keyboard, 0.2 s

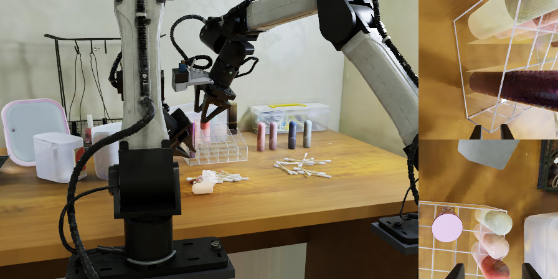R -18 182 977, -45 87 19, -34 -36 87, 46. L -47 255 894, 51 68 53, 76 -64 10, 15. Camera 292, 0 25 97, 100 0 0

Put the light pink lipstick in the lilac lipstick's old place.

R> a1 f4 w2 L> x1
